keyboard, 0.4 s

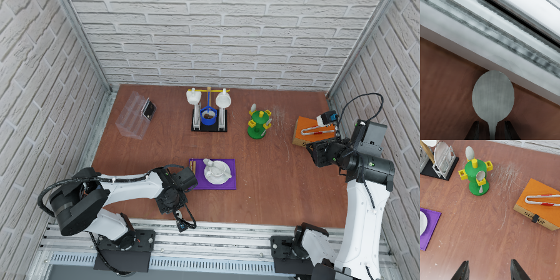R 321 638 386, -18 70 69, 97 1 25, 40. L -145 919 282, 0 100 2, -90 0 -44, 24. Camera 932, -1 84 54, 100 1 0

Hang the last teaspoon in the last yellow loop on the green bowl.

R> f1 L> a1 x24
